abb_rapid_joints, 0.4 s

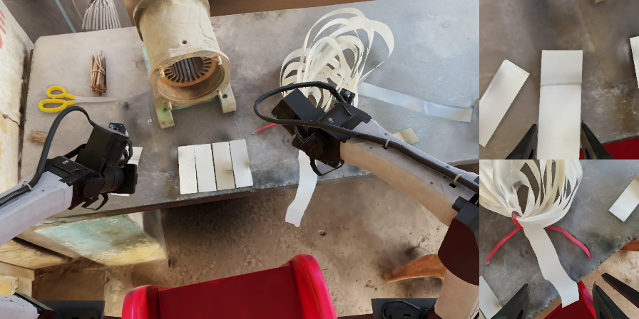R joints 41 115 95 -60 30 70, 374 -179 129, 45 -25 -86, -51 -86 -2, 59. L joints -26 92 52 -27 -8 -19, 323 271 59, 41 -3 -91, -8 -100 -1, 42. Camera -1 8 866, 41 -1 -91, -1 -100 0
T_ROB_R: MoveAbsJ [41.3,114.7,95.4,-59.6,29.6,69.5], vmax, fine, tool0;
T_ROB_R: g_MoveTo 59.4;
T_ROB_L: MoveAbsJ [-25.9,92.0,51.6,-27.3,-8.4,-19.3], vmax, fine, tool0;
T_ROB_L: g_MoveTo 41.7;

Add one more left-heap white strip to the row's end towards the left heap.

T_ROB_R: MoveAbsJ [25.7,116.8,92.1,-61.5,31.1,82.3], vmax, fine, tool0;
T_ROB_R: g_MoveTo 60.5;
T_ROB_L: MoveAbsJ [-37.6,101.9,64.8,-32.4,-18.3,-39.0], vmax, fine, tool0;
T_ROB_L: g_MoveTo 35.8;
